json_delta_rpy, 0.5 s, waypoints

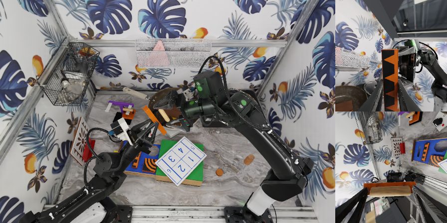R 241 64 426, 12 88 -47, -13 -45 -88, 92. L 221 100 408, 58 -63 52, -82 -46 35, 26. Camera -122 54 902, 62 0 -78, 0 -100 1

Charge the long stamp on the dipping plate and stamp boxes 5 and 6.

{"right": {"position": {"x": 2.9, "y": 1.2, "z": 0.9}, "rotation": {"roll": 0.3, "pitch": -0.6, "yaw": -0.4}, "grip": 0.29}, "left": {"grip": 0.00}}
